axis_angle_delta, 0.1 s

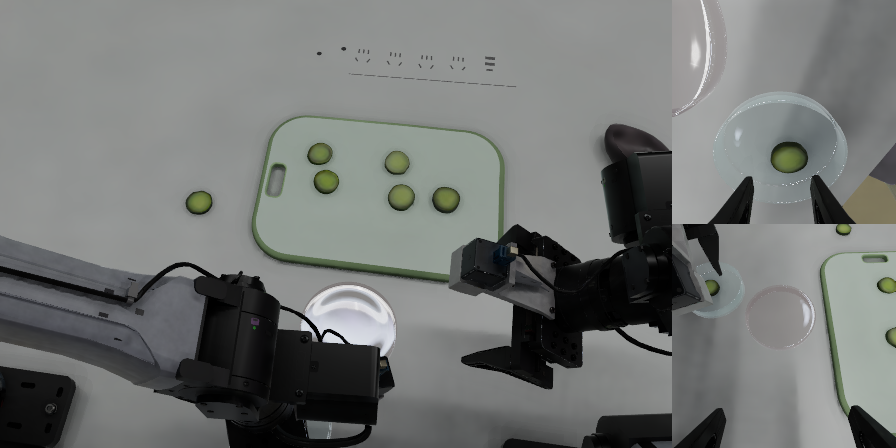R 133 -178 99, 2 69 -72, 100 -1 1, 89. L 17 6 42, -1 -2 -100, -94 -35 1, 42. Camera -98 -79 723, 44 7 -89, 14 -99 -1

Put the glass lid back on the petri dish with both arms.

right position: 0.7 2.0 -0.4; rotation: -0.01 -0.24 -0.97 2.2; gripper: 9.0
left position: 3.6 -2.1 4.1; rotation: -0.85 -0.16 -0.50 22.5; gripper: 6.0
